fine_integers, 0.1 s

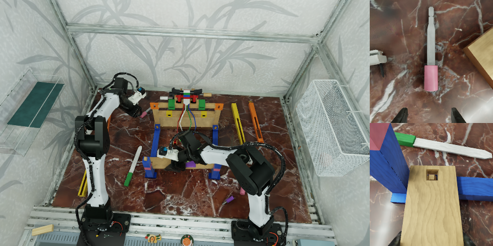R 258 81 41, -4 75 -66, 100 5 0, 54. L 526 264 70, 37 -25 -90, -56 -83 0, 43. Camera -155 -23 967, 57 3 -82, 6 -100 0
25810,8077,4070,-16673,-17537,-7537,5432,52562,26394,6980,28049,-8648,6574,4339

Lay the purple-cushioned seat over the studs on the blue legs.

25864,8706,4002,-16684,-17516,-7564,1324,52557,26399,6980,28053,-8619,6580,4300
